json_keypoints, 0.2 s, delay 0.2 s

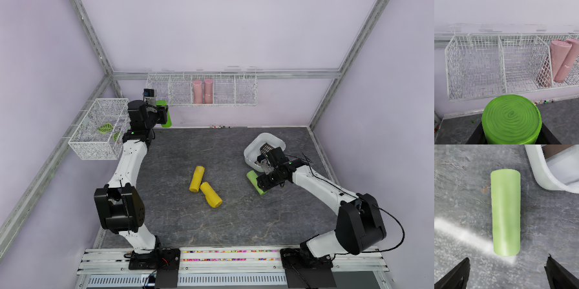R 300 -176 102, 29 16 -94, 47 -88 -1, 75. L 537 301 356, 96 -18 -21, -17 -98 5, 44. Camera -118 58 896, 63 -1 -78, -1 -100 0
{"right": {"points": [265.5, -194.5, 215.3, 277.7, -133.5, 102.2, 322.1, -217.6, 101.6]}, "left": {"points": [421.7, 322.3, 382.0, 531.5, 269.5, 358.1, 542.5, 332.3, 354.9]}}

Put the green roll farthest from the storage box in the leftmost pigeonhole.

{"right": {"points": [265.8, -194.3, 215.5, 278.0, -133.1, 102.4, 322.5, -217.7, 101.8]}, "left": {"points": [432.4, 336.9, 412.7, 550.0, 311.6, 409.0, 552.6, 331.5, 408.7]}}
